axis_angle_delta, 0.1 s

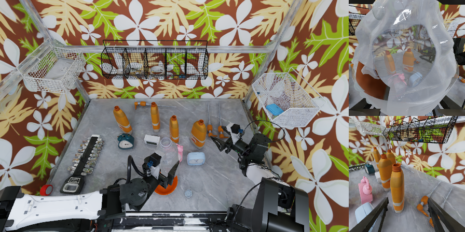R 352 -273 179, 73 67 -13, 68 -73 2, 79. L 192 -37 251, 82 -55 -13, -55 -83 4, 73. Camera -44 -58 800, 63 0 -78, 0 -100 0

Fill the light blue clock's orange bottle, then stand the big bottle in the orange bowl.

right position: 0.3 -0.5 0.1; rotation: -0.08 0.70 -0.71 2.9; gripper: 8.0
left position: -0.7 1.5 -1.9; rotation: -0.20 -0.46 0.86 4.1; gripper: 6.1
